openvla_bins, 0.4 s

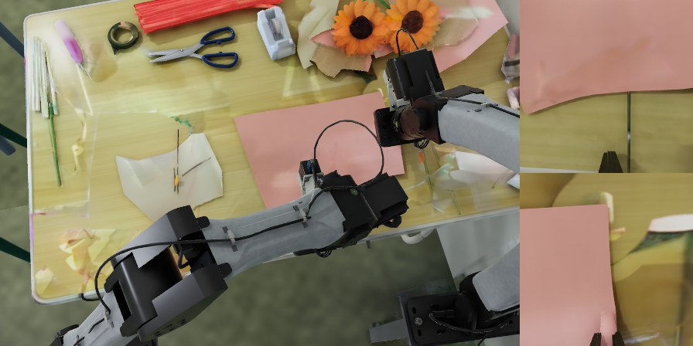R 252 -85 914, 1 -1 100, 99 -17 -1, 8. L 90 105 847, -10 19 98, 98 -15 13, 0. Camera 852, -2 -36 -93

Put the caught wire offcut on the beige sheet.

128 128 128 128 128 128 6 129 127 127 128 129 129 0
